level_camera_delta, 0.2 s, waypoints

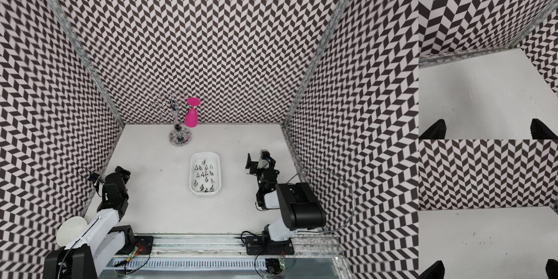R 247 732 493, 1 7 100, 100 0 -1, 91. L -463 749 396, -54 35 76, 53 -56 64, 76. Camera 878, 0 77 63, 100 0 0

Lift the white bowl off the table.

L480506467497477480494
